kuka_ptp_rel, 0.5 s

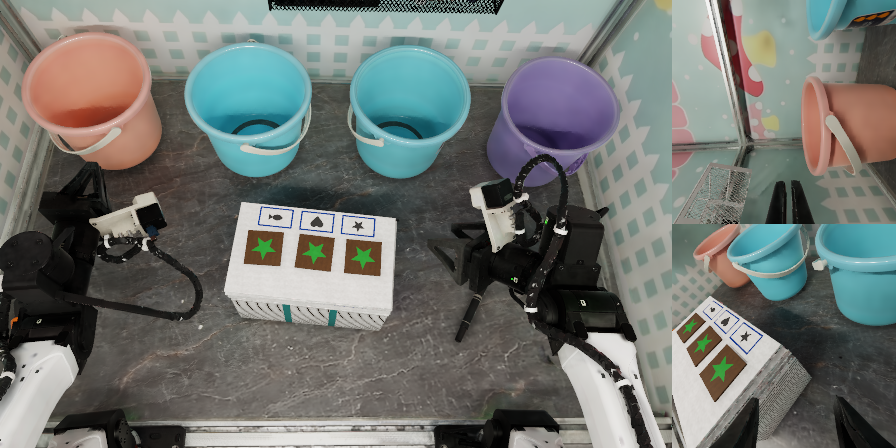R joints -3 59 44 -27 -43 -7, 290 -203 202, 58 65 -50, 56 -76 -34, 52. L joints 5 62 26 34 6 91, 371 325 240, 100 0 -3, -3 2 -100, 0. Camera 3 -1 873, 42 -4 -91, -1 -100 5

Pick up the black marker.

R: PTP_REL {A1 1.57, A2 2.86, A3 8.56, A4 -14.66, A5 8.53, A6 -21.39}
R: GRIP(51.7)
